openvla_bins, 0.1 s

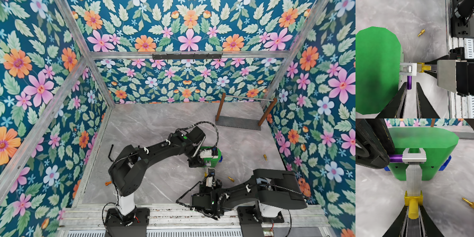R 155 317 840, 2 -31 95, 100 2 -1, 20. L 124 230 813, 52 62 59, -1 70 -72, 18. Camera 888, -1 -63 -78

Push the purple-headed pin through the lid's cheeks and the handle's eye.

128 128 128 128 128 128 48 124 122 122 128 128 128 45
